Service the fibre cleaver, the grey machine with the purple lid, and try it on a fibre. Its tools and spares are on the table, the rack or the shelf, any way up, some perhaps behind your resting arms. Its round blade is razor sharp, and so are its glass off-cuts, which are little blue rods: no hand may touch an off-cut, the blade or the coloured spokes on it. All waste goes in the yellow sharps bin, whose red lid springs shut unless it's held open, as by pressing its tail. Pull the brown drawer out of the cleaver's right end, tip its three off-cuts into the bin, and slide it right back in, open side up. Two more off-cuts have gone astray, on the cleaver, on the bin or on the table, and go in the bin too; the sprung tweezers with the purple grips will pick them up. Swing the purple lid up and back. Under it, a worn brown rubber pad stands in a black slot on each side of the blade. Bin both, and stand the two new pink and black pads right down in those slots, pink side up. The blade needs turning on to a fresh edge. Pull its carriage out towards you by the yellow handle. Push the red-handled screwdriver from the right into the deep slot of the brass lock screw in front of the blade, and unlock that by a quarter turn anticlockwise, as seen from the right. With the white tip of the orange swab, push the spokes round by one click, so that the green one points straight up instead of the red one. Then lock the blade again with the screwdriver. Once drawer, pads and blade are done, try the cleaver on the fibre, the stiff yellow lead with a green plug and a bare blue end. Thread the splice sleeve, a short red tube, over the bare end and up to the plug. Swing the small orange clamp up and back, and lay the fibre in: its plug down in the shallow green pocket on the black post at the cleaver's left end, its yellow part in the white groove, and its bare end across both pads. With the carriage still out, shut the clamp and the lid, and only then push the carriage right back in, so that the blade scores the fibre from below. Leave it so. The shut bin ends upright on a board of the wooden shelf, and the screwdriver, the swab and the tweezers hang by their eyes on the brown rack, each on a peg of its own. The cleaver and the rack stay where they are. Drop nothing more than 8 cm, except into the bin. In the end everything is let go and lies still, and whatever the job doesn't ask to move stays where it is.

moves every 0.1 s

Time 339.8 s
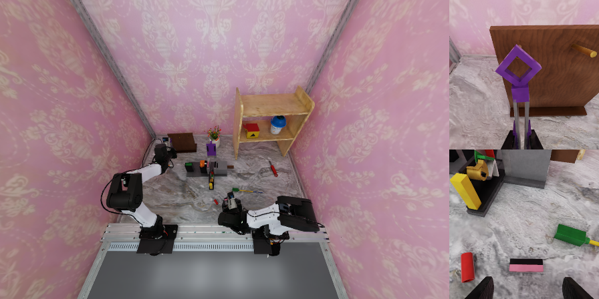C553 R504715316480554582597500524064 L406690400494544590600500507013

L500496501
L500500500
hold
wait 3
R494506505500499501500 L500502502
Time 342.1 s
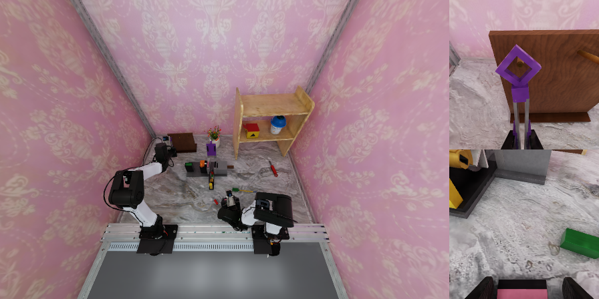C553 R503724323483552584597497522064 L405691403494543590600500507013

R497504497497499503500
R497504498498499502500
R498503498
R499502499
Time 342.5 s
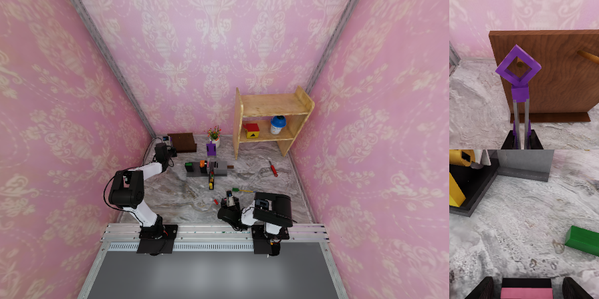C553 R503724322481553583597499523064 L405691403494543590600500507013

hold
hold
hold
R501501499500500499475 L500501501
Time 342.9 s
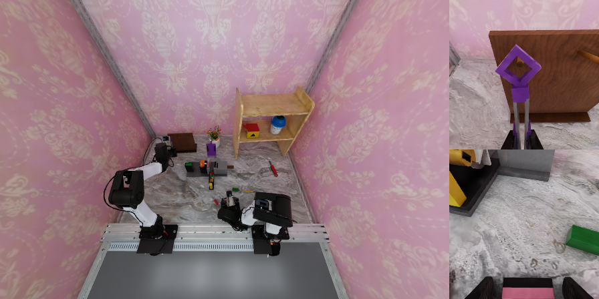C553 R502724322481553583597500523058 L405691403494543590600500507013

R501501500500500499475 L501501503
R501501500500500499485 L500502505
R502501500500500499495 L500502505
R501501499500500499495 L500502503
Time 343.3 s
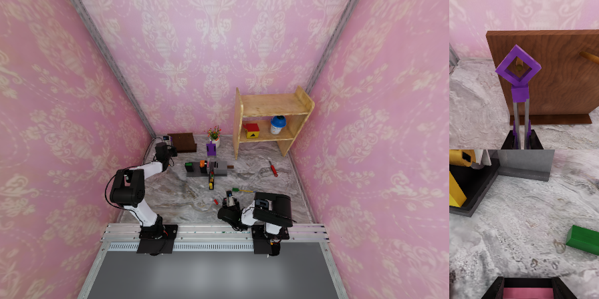C553 R502724322481553583597500523043 L405692404494543590600500507013

R501501500500500499495
R501501500500500499505
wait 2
R501487499498500497500 L500498504501501500490
R501474498497499496500 L500498508502501500490
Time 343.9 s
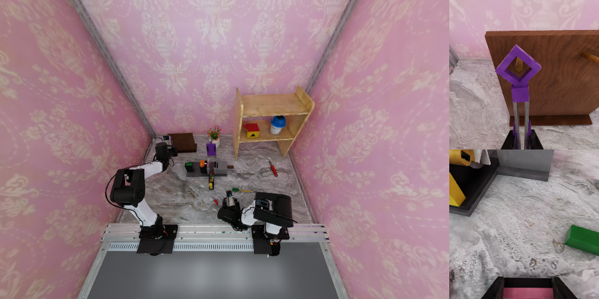C553 R503724322481554582597499523043 L405692405494543590600500507013

R502466495492496493500 L499496512507501500490
R501465494488493491500 L499496513511500501490
R503480493483492489500 L499496513514500501490
R507494493480491486500 L499495512516500501490
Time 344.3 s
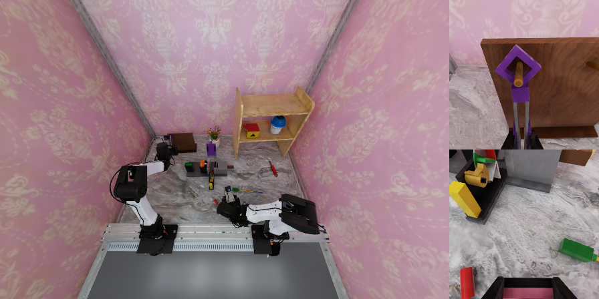C553 R502714321480563575596498527043 L405693409494536593600500506013

R509504492478491485500 L499495510518500501490
R507503491478491487500 L499494509519500502490
R503500491479491489500 L499500508516500502490
R501498491479491491500 L499506506513500501490
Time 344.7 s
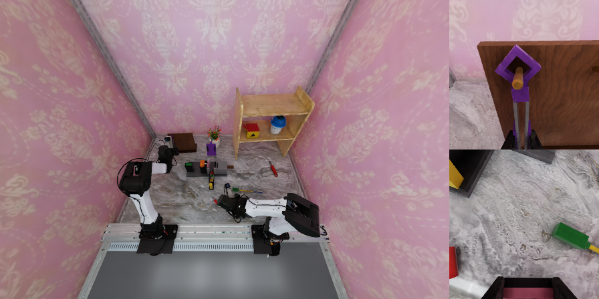C553 R506716320487581558594491533043 L404695413494522597600500506013

R501498491478490490500 L500504502509500501490
R502499490477489489500 L500502499505500501490
R502499489477488488500 L500499496
R502498488477488489500 L500500495
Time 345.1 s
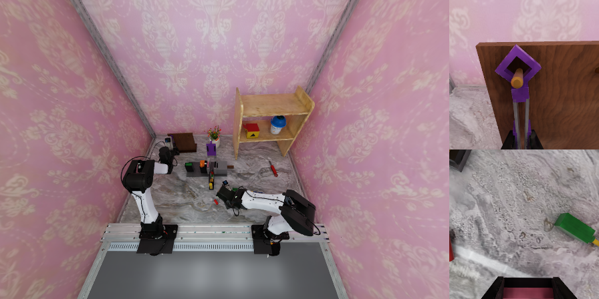C553 R507717318494593537590489542043 L404695415494517598600500506013

R503497487476488489500 L501502495
R504496487476488489500 L501502495
R505496487476488489500 L501502496
R505495486476488489500 L500502497
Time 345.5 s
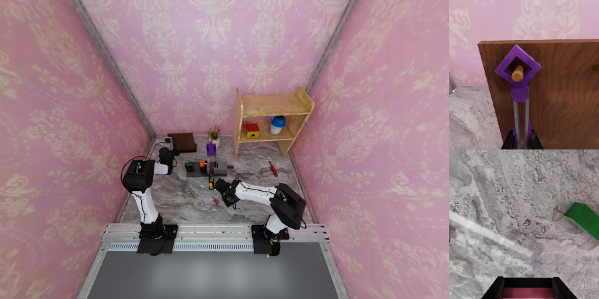C553 R508718316503599515585490551043 L404695414494516599600500506013

R506495486476489489500 L500502498
R507494486475489488500
R509493486475489488500
R509492486475489488500
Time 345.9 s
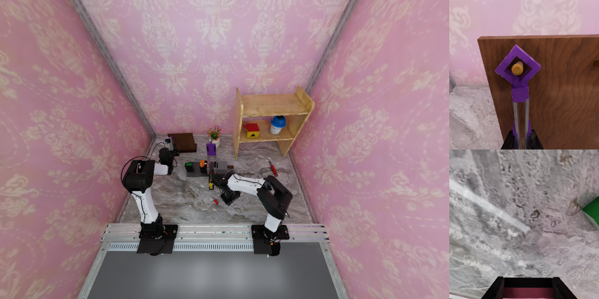C553 R509718315515599493580493560043 L404696414494516598600500506013

R510495485475489489500
R510499484475490489500
R509503486481493492500
R507503489488495496500
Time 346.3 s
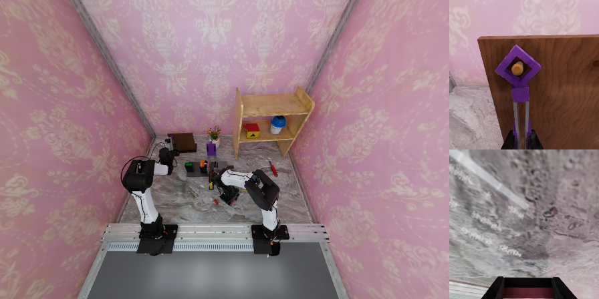C553 R511721312526593475574497567043 L404696414494516598600500506013

R504501492493497499500
R502501495496498500500
R502503495496499500500
R502505495496499500500
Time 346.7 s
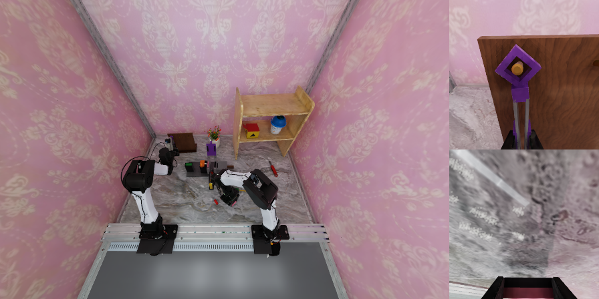C553 R511723312527593474573498568043 L404696414494516598600500506013

R502506496497499500500
R502506496497499500500
R501503497
R501501497
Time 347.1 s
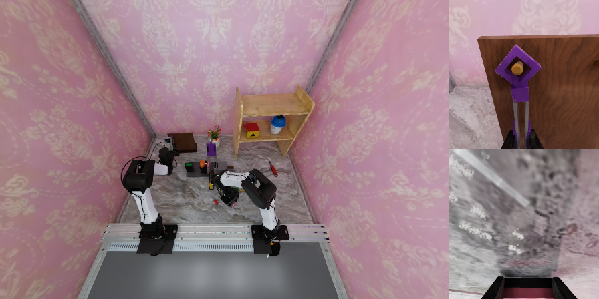C553 R512725312527592473573499568043 L404696414494517598600500506013

R501499497
R501498497
R501498497
R501498497
R501498497
R501498497
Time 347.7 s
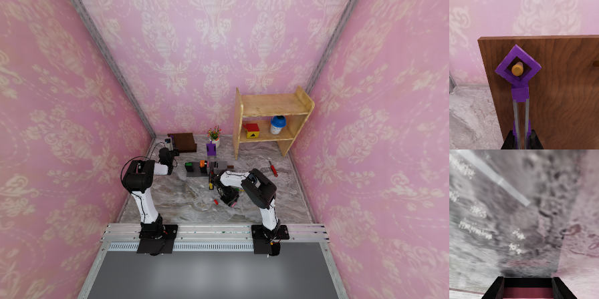C553 R511725311526592472573500569043 L404696414494517598600500506013

R502498498
R502498498
R502498498
R502499499
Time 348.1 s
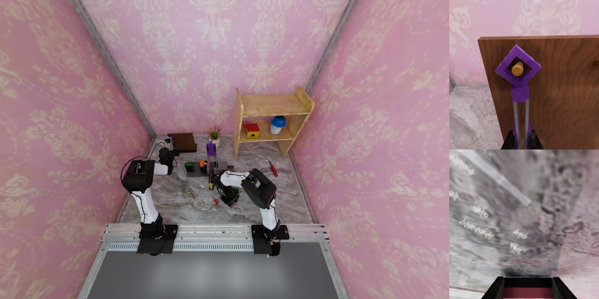C553 R512725311527592471573500569043 L404696414494517598600500506013

hold
hold
hold
hold
R500500500500500500517 L501500500500500500524
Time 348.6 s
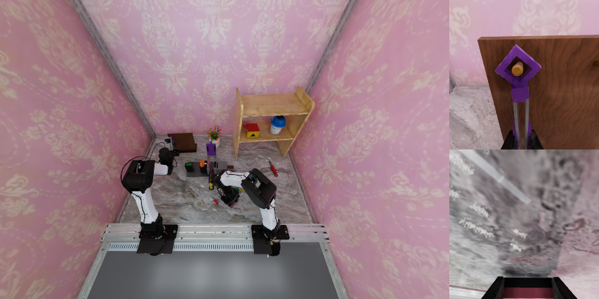C553 R512724311527592471573500569046 L404696414494517598600500506015

R500500500500500500517 L500500500500500500524
R500500500500500500512 L500500500500500500518
hold
hold
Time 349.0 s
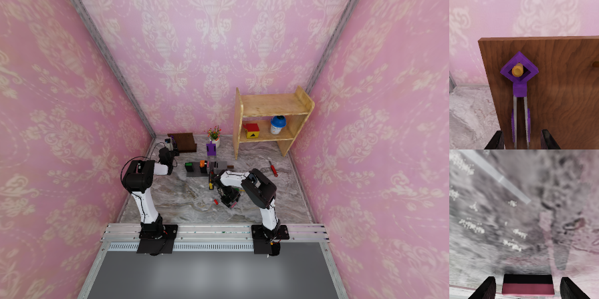C553 R512724311527592471573500569059 L404696414494517598600500506035

hold
R498481501501499501500 L504489488501499499500
R497462503501498502500 L507477476503499499500
R493450506506498505500 L504479464499495496500
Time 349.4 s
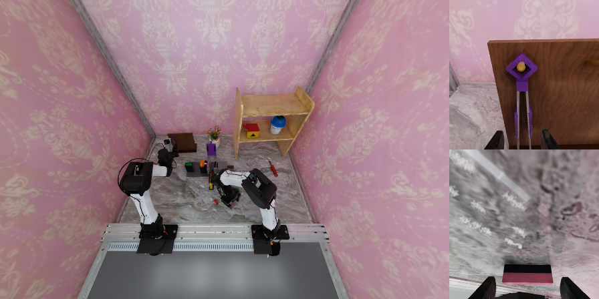C553 R512721311528591470572501569059 L404692409493516598600500507035

R488444510511499508500 L501485460496492493500
R494460504515499512500 L495499473491488489500
R499479499517500514500 L490510485488484486500
R503491493518501515500 L486521494485482485500
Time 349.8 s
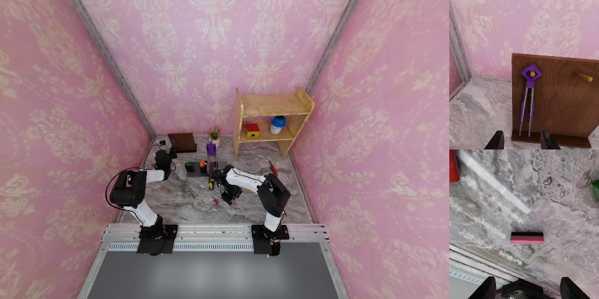C553 R512710311518597481572501569059 L403687400485521597598492517035

R500495495519501517500 L486524495484481485500
R495493500520501520500 L486521496485481486500
R492492503521502522500 L486518495485480486500
R491490504522502522506 L486516494485479485500
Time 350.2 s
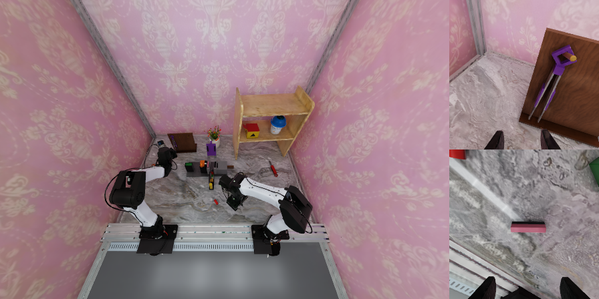C553 R516709306503600495572501569061 L399693399472537588592484536035

R489488505523501523506 L486515492485478485500
R488489506524501523500 L485515490485477484500
R487490507525502524500 L485516488484477484500
R485504513519502519500 L485519487483477484500
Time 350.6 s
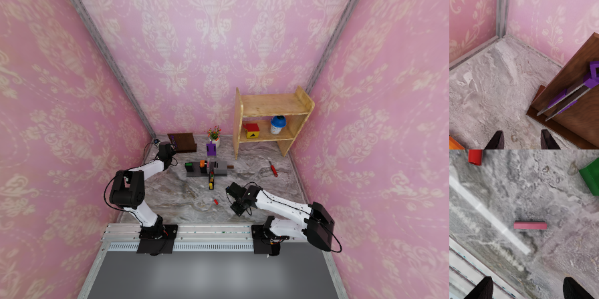C553 R518708303486598513571501570065 L396692398463552577580475555035

R483515519514503514500 L484522486482477485500
R482512520510503510500 L485528485480477485500
R482503518509502509500 L483533482479476485500
R482493517509502509500 L482534480478476485500
